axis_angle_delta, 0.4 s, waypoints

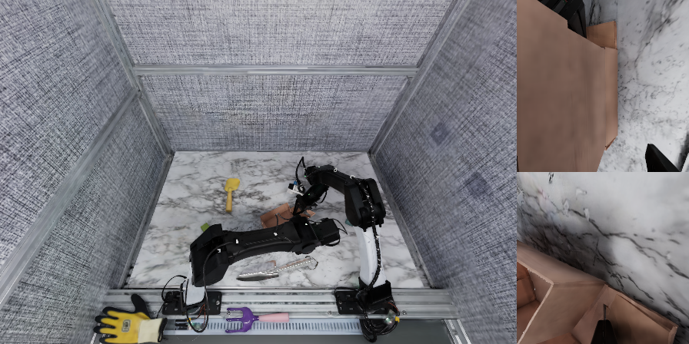R 347 -96 13, -32 56 -77, 37 -67 -64, 0. L 204 -65 130, 54 -3 -84, -77 -42 -48, 60. Camera -124 72 881, 64 0 -77, 0 -100 0

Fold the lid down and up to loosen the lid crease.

right position: 0.4 -0.6 -0.7; rotation: -0.85 -0.52 0.00 1.9
left position: 1.0 0.6 1.6; rotation: -0.67 0.74 -0.03 8.7
